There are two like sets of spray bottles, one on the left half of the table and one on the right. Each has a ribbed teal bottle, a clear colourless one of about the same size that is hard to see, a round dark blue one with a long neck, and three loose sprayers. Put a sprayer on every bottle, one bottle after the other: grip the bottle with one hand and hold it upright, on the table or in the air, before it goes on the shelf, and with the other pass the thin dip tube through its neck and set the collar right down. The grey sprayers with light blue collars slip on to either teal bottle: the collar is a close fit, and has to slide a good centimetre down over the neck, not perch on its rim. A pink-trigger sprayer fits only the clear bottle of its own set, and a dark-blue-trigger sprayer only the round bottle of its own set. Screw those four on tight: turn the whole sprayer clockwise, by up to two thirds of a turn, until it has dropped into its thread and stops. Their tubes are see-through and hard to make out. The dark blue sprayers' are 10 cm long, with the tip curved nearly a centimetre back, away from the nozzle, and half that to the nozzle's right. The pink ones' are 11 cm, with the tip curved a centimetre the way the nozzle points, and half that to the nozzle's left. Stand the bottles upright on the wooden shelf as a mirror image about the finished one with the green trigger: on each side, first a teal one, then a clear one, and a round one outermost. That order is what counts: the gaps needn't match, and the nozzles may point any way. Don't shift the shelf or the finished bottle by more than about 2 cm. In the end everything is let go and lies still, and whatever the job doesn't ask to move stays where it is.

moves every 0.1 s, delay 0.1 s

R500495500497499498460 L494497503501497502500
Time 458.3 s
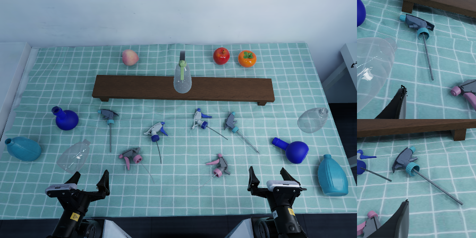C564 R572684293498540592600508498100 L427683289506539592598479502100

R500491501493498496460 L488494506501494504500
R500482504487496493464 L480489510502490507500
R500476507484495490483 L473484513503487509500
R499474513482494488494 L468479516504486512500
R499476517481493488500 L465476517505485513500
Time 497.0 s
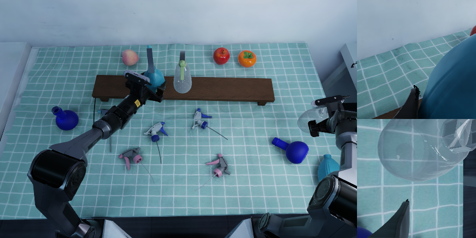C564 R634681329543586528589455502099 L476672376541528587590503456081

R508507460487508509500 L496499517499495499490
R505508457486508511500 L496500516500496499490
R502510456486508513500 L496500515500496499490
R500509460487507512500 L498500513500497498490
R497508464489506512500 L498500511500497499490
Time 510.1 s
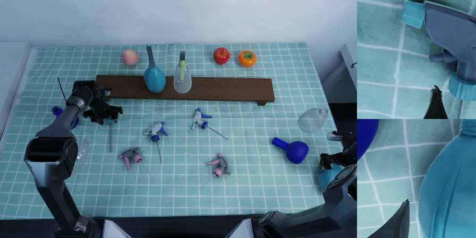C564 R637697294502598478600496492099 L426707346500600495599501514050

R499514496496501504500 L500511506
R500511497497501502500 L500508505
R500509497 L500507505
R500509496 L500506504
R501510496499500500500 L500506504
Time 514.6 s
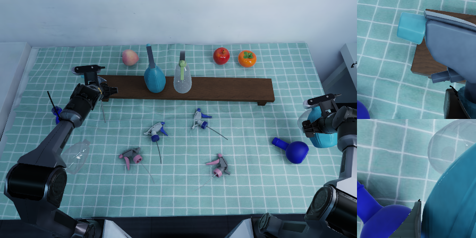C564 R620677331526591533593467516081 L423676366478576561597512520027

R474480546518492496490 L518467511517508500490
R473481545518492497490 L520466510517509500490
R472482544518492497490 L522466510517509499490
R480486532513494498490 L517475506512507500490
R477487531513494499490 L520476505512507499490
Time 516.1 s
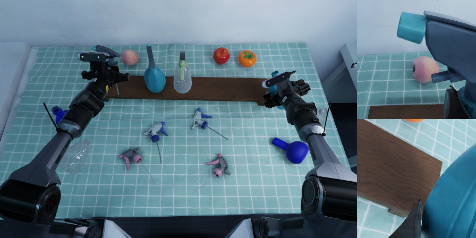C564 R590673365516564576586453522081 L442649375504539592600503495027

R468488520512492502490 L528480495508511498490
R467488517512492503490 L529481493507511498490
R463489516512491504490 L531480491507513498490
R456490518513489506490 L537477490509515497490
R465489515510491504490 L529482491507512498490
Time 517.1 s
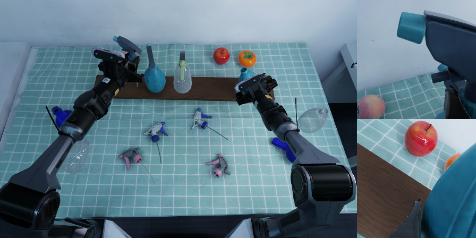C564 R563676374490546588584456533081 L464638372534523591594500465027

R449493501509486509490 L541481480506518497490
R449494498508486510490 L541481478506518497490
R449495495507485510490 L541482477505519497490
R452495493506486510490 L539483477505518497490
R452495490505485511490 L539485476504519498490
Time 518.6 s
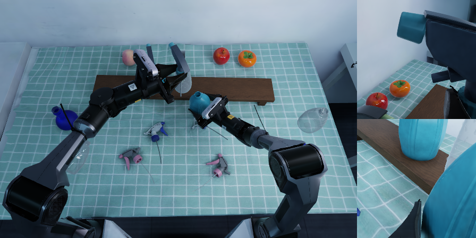C564 R515686357432528567567487573081 L503627350586507551551499414027

R477493484499490508490 L514498485501509499490
R480493486499492507490 L512498488501507499490
R483492489500493506490 L510498489501506500490
R485492491501495505490 L508498491501504500490
R487491492501495505490 L506499493501503500490
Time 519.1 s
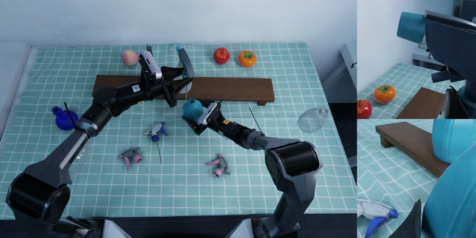C564 R509687350423526558559496580081 L507627347590506544544500410027

R488491493501496504490 L505499494
R489491493501496504490 L505499494
R488491494501496504490 L505499494
R489491494501496504490 L505499494
R491491497502497504490 L503499495
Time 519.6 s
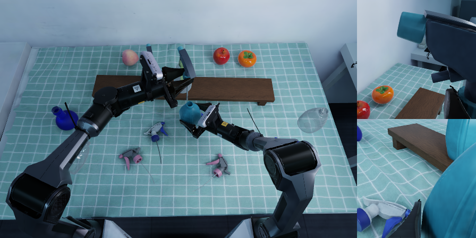C564 R506688347420525554556499583081 L507627346590506543543500410027

R493491499502498503490 L502500497
R494490500503499502490
R495490501503499502490
R494490501503499502490
R495489501503499502490
R495491501502499502490
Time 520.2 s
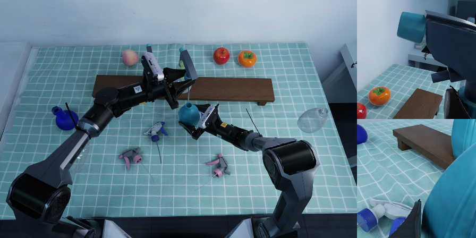C564 R505688346418524553554501584081 L508627346591506542542500409027

R497492503
R498492503
R499494503
R500496501
R500497501
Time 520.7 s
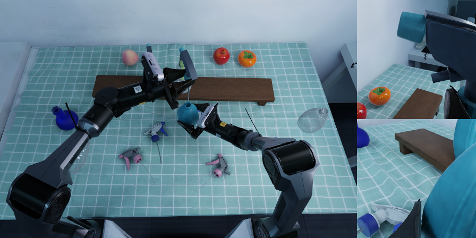C564 R504687346418523552554501584081 L508627346591506542542500409027

R500498500
hold
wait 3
L499503501
L499506502499500500490
L499512504
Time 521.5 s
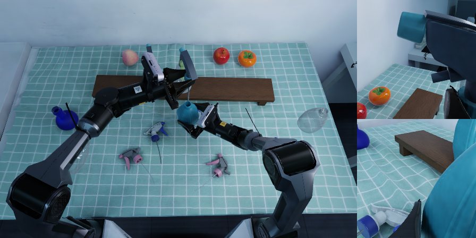C564 R504686346418522552554500584081 L508627345591506542542500409027

L498516507498500499490
L498521507
L498523506
L498526505
L498529505
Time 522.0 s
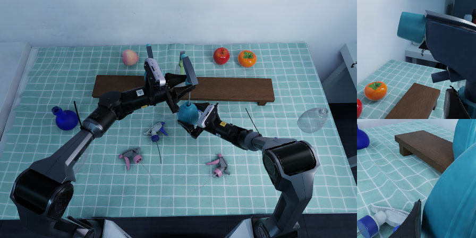C564 R504686346418522552554500584081 L509634345591506540540499409027

L498534505
L498538504
L498540503
L498540503
L498536503497499499490
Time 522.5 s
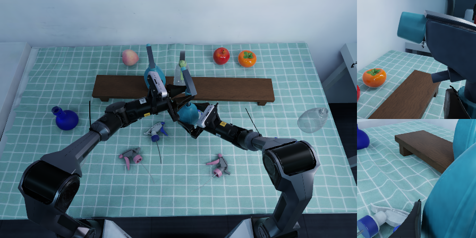C564 R504686346418522552554500584081 L509649345591507540541499409027

L498532504494499499490
L499524506488500499490
L499519507483500499490
L498513507482500499490
L498509507484500500490
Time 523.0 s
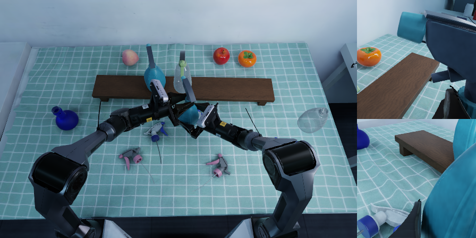C564 R504686346418522552554500584081 L509660346591511539541486410027

L498511508489499501490
L499514508493499501490
L499516508496499501490
L498517508
L498512504
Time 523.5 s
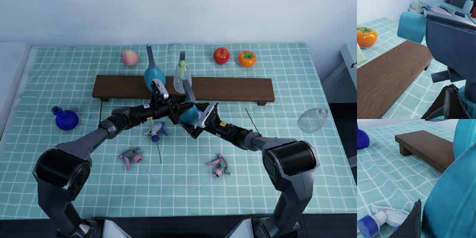C564 R504686346418522552554500584081 L509665347591517537541475412027

L498508500
L498507495
L497507491
L497507487
R501499502 L498506484
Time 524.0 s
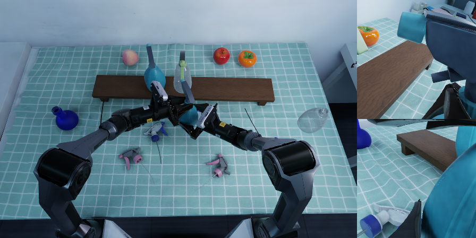C564 R503686345417522552553500585081 L508667347591515539542475413027

R502499503 L502506486
R503498504 L507506488
R503498504 L513507493
R503499504 L517507496
R502499503 L514507496499503501490
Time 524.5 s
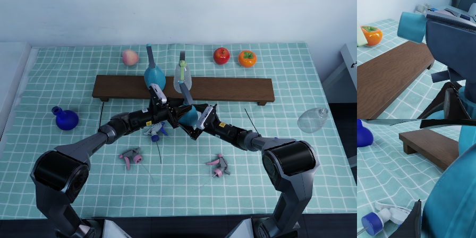C564 R504687345417523551552499585081 L508667346590515542544475414027

R500499502 L511508495499504501490
R498499500 L501509493499504501490
R498499500 L492510492499504501490
R498499499 L488510492498503501490
L484511493498503502490
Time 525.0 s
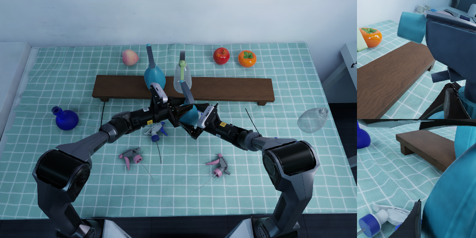C564 R504686346417522552553501585081 L508667346590514541543475413027

L490510493500502502490
R503500502 L496510493
R504500503 L505510493502501502490
R505499504 L513510494503501502490
R504499504 L517510495505500502490
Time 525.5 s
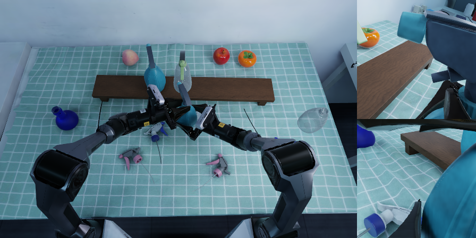C564 R503686345417522550552500586081 L506667345591513540542477412027

R503500503 L519510495506501502490
R500500501 L513511494509502502490
R497500499 L507512492510503502490
R496500498 L498513491511503502490
R496501497 L492514492510503501490
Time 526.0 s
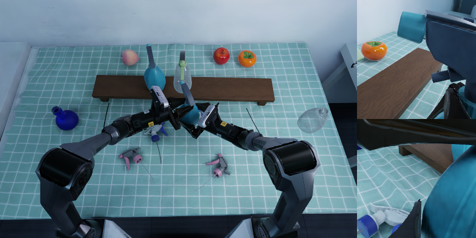C564 R505686346418522553554501584081 L508667346589508544545490411027

R497501498 L493513492506503501490
L495513498503503501490
L497514503
R502501501 L498514503
L502513503
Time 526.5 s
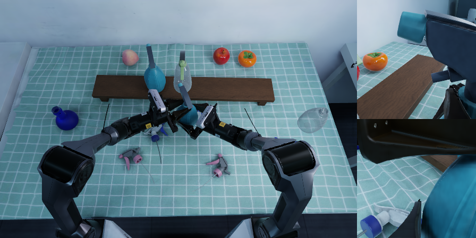C564 R503686346417522552553500585081 L507668345591503542542498409027

L504512503
L506512504
L504511504
R499501497 L502510500
R497501497 L500510497499500503490
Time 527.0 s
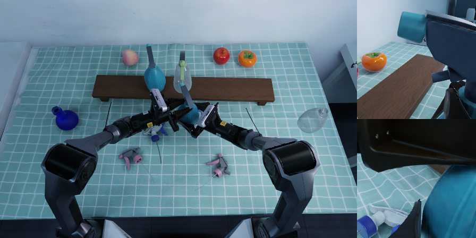C564 R504686347418522553554500584081 L508669346591503541541498409027

R497500497 L500510497499500503490
R497500497 L500510497498500503490
R498501497 L500510497498500502490
R498500497 L500510497498500502490
R498500498 L500510497498500502490
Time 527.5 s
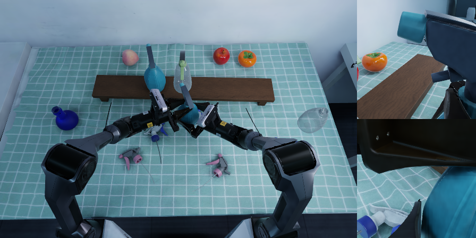C564 R504686347418522553554500584081 L508669346591503541541499409027

R498500498 L500510497498500502490
L500509498498500502490
L500507498
L501506499
L501506499
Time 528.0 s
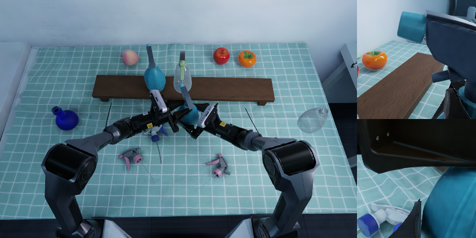C564 R504687346418523552554501584081 L508670346591503542542499409027

L500505499
L500505499
L501504500
R500498500 L501504500
R500498501 L501503500
L500503500
L500503500
R500498500 L500502500
R500498500
R500498500
hold
L500500500
L500500500500500500527
L500500500500500500527
L500500500500500500522
L499494501
L499493502
L499493502
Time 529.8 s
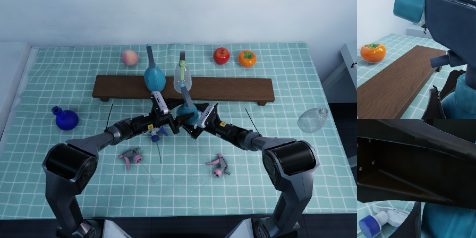C564 R504686346417522552553501584081 L508672345591507541542498409053

L499493501
L499494501
L499494501
L493494499
L487495496
R503500499 L477493492
R506498498500502499490 L468491488501500500500
R509497497 L463489490502497503540
R511499496 L462487494503494506540
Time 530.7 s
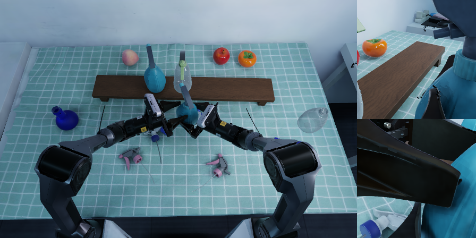C564 R504683346417520553553499584081 L501673342591508542542497409060

R513503495498503498490 L462488505505489510533
R514504494497503498490 L462492513505486514513
R515503495497504498490 L460496520505483516500
R517502497498506498490 L458498522505481517500
R519502498498507497490 L456498523505481517500
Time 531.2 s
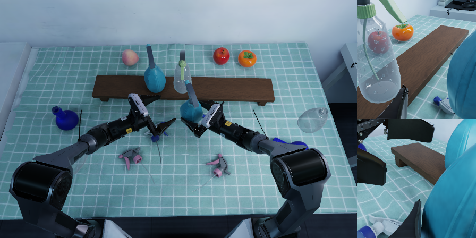C564 R508678345419518556557498582081 L487671344581520555554507416098

R520502499497507497490 L454497523505480517500
R520504502497508497490 L452496523505480516500
R520505505497508497490 L451495522504480515500
R515509504496507497490 L464494516503485511500
R515509506496507497490 L463494514503485510500
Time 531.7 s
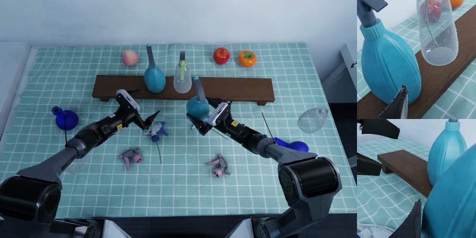C564 R514673347424515563563496577081 L470672352560535572569524431098

R515509508496508497490 L459493514503485511500
R514510507496507497490 L464492512503487510500
R515509508497507497490 L461493512501486510500
R516508509497508497490 L458492511501484511500
R514508507497507497490 L463491510501486509500
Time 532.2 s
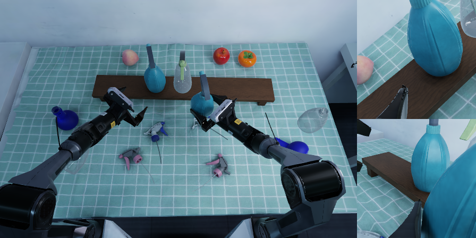C564 R518671350429515569569496572081 L457674355541543580575535443098

R514507511497507497490 L460489509501486510500
R514507514497508497490 L456489508500485511500
R512508513498507497490 L462488507500487510500
R512507514498507498490 L460490505498486510500
R513506516498508498490 L457491503497485510500
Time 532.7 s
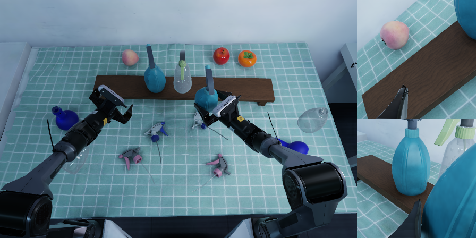C564 R521669354435515575575496566081 L443674357520551584577544455098

R511508514497507498490 L462491502498487509500
R512510515496507498490 L460492498496487510500
R513511516496508498490 L457493495494486510500
R511513513496506498490 L465492496495489508500
R511514516495507498490 L464494491492489508500
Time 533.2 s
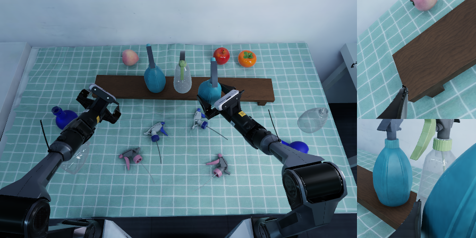C564 R524666359441512580580495560081 L428676355498559581577552464098

R511515520495507498490 L463497487490488508500
R509516516495506497490 L470495489493490506500
R509516517495506498490 L470498484490490506500
R510516519495507498490 L469499480488490506500
R509516523495507499490 L467502473483489506500
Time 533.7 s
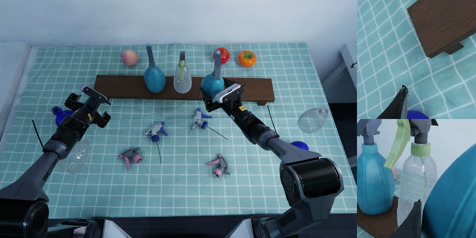C564 R527665366447512584584496553081 L417679349482570569577554466098

R509516524495507499490 L469504468481490505500
R506518523495506499490 L474505464480491504500
R505520523495505498490 L478505461479492502500
R503522522495505498490 L483504459478493501500
R502523522495505498490 L487503457478494499500
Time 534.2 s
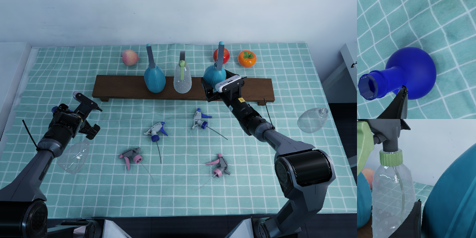C564 R529666375454512588589498546081 L406684335470585543578548460098

R501523519495504498490 L491502456478495498500
R500522515495503498490 L494501457480496497500
R500520510495501498490 L496498468486497497500
R500520507495501498490 L497496473488497497500
R499519506495501498490 L498496476490498498500
